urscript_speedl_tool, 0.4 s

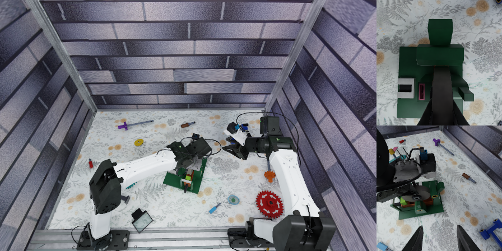R 165 635 416, -70 58 41, 45 -8 89, 45. L 18 760 408, 12 88 46, 96 1 -28, 20. Camera 903, 0 78 63, 100 0 0

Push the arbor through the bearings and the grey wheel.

speedl(in_tool([0.000, 0.000, 0.000, 0.00, 0.00, 0.00]), a=5) # right
rq_move(135) # right
speedl(in_tool([-0.001, 0.000, 0.001, 0.00, 0.00, 0.00]), a=5) # left
rq_move(254) # left
